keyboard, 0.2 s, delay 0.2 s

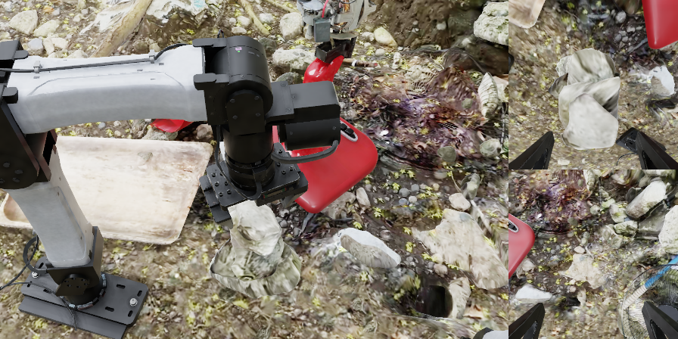R 419 486 440, 12 88 46, 96 1 -27, 95. L 3 583 384, 7 100 3, 93 -7 36, 79. Camera 779, 0 79 62, 100 0 0

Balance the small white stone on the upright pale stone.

L> a21 r7 w14 i1 l2
